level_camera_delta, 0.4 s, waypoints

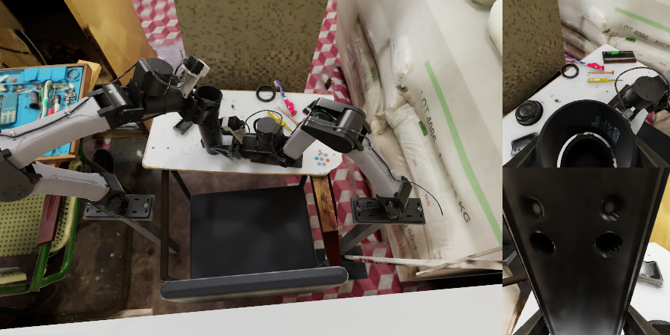R -132 853 505, -98 8 16, 16 1 99, 64. L -134 664 519, 66 56 49, 63 -6 -78, 73. Camera 908, -2 90 43, 100 2 0

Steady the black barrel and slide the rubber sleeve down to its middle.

R499500500500501499459 L494504496501500497461
